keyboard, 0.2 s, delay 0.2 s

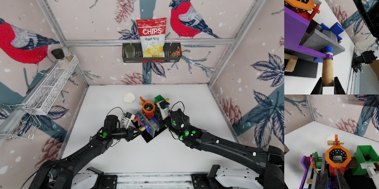R 76 583 365, -55 32 77, 82 3 57, 16. L -23 671 284, 90 38 23, 44 -68 -59, 17. Camera 798, -1 76 65, 100 1 0

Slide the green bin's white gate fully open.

R> d25 f3 w12 i1 e1 z8 L> a3 f5 q1 j1 x17
